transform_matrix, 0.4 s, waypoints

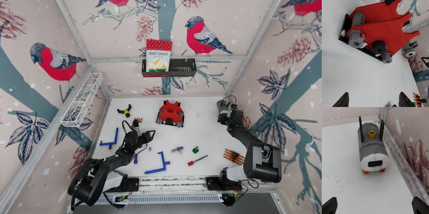R 395 -422 140, 75 -31 -58, -33 -94 7, 92. L 293 134 124, 71 -61 -35, -17 -63 76, 60. Camera -124 54 897, 64 1 -77, -1 -100 -2
right matrix: 0.567 -0.330 0.755 0.395 -0.142 -0.942 -0.306 -0.422 0.811 0.067 -0.581 0.140; gripper: 0.092
left matrix: 0.679 -0.168 0.714 0.293 0.481 -0.633 -0.606 0.134 0.555 0.755 -0.349 0.124; gripper: 0.060

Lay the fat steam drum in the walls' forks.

right matrix: 0.594 -0.177 0.785 0.449 -0.105 -0.984 -0.142 -0.457 0.798 0.002 -0.603 0.105; gripper: 0.093
left matrix: 0.673 -0.169 0.720 0.293 0.483 -0.638 -0.600 0.134 0.561 0.752 -0.348 0.124
